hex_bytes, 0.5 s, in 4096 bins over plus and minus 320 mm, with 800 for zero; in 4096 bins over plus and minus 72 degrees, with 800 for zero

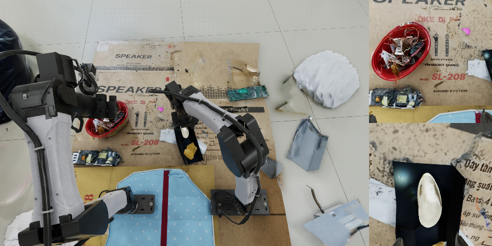R -5 751 320, -2 100 7, 97 0 25, 45. L -265 512 274, 0 91 41, 100 0 1, 92. Camera 834, -1 92 40, 100 1 0

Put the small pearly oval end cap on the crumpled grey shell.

80D7EF91B80580F7FA813800800800800800800000
